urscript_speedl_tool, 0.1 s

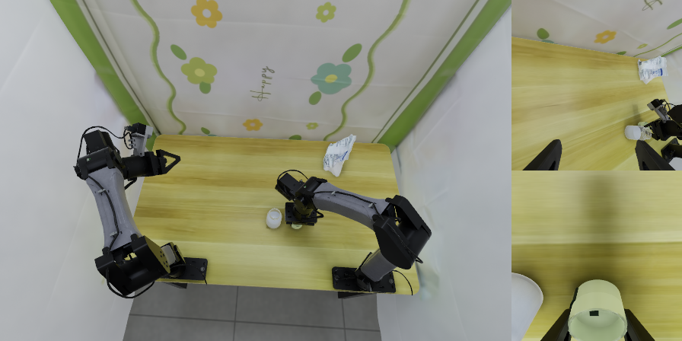R 151 912 290, -1 100 -1, 100 1 -6, 44. L -257 688 407, 61 58 54, 78 -58 -25, 67. Camera 946, 0 88 48, 100 0 0

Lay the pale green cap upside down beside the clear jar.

speedl(in_tool([-0.004, -0.002, 0.004, 0.00, 0.00, 0.00]), a=5) # right
rq_move(160) # right
speedl(in_tool([0.000, 0.000, 0.000, 0.00, 0.00, 0.00]), a=5) # left
rq_move(66) # left
